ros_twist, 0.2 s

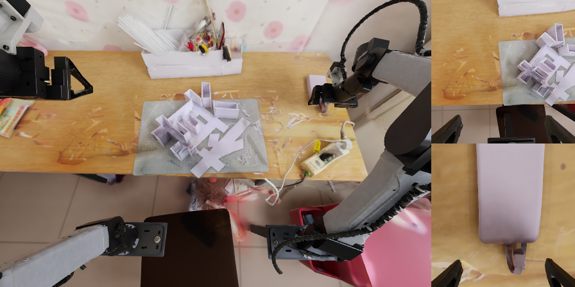R 450 -387 772, 28 -1 -96, -7 -100 -1, 93. L 271 287 1046, 47 -3 -88, -3 -100 3, 92. Camera 56 -1 1291, 40 1 -92, 2 -100 -1

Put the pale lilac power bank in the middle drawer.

right_twist: {linear: {x: -0.009, y: 0.000, z: -0.008}, angular: {x: 0.02, y: 0.05, z: 0.03}}
right_gripper: {position: 0.093}
left_twist: {linear: {x: 0.000, y: 0.000, z: 0.000}, angular: {x: 0.00, y: 0.00, z: 0.00}}
left_gripper: {position: 0.093}
